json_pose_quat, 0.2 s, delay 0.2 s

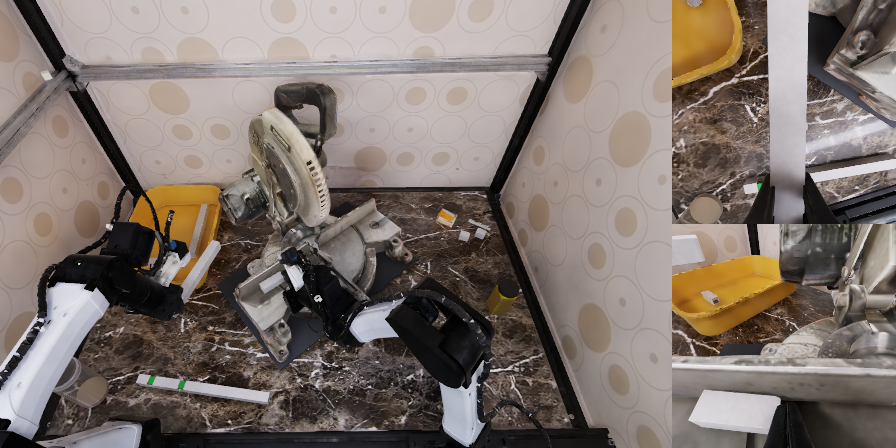R 360 55 109, 70 62 -34, 66 -75 0, 0. L 244 270 185, 28 -11 -95, -32 -95 1, 20. Camera -129 -65 882, 64 0 -77, -1 -100 -1
{"right": {"position": [0.360, 0.055, 0.109], "rotation": [0.203, -0.766, -0.291, -0.536], "gripper": 0.000}, "left": {"position": [0.244, 0.270, 0.185], "rotation": [0.031, 0.976, -0.157, 0.148], "gripper": 0.020}}

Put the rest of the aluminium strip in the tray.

{"right": {"position": [0.352, 0.050, 0.114], "rotation": [0.200, -0.768, -0.277, -0.541]}, "left": {"position": [0.302, 0.311, 0.178], "rotation": [0.010, 0.984, -0.051, 0.170], "gripper": 0.000}}
